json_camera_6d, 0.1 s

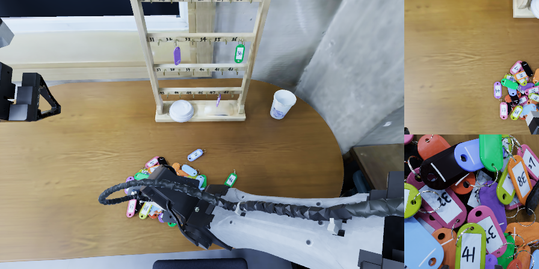R -75 152 529, -34 8 94, 23 -96 16, 33. L -276 -40 312, -1 12 99, 100 -1 2, 93. Camera 548, 1 -56 -83
{"right": {"position": [-0.075, 0.152, 0.529], "rotation": [-0.912, -0.267, -0.311, 0.226, -0.961, 0.161], "gripper": 0.033}, "left": {"position": [-0.276, -0.040, 0.312], "rotation": [-0.013, -0.993, 0.118, 1.000, -0.011, 0.016], "gripper": 0.093}}

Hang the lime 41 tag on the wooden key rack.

{"right": {"position": [-0.076, 0.155, 0.529], "rotation": [-0.892, -0.340, -0.296, 0.256, -0.922, 0.289], "gripper": 0.034}, "left": {"position": [-0.276, -0.040, 0.312], "rotation": [-0.014, -0.993, 0.118, 1.000, -0.012, 0.017], "gripper": 0.093}}
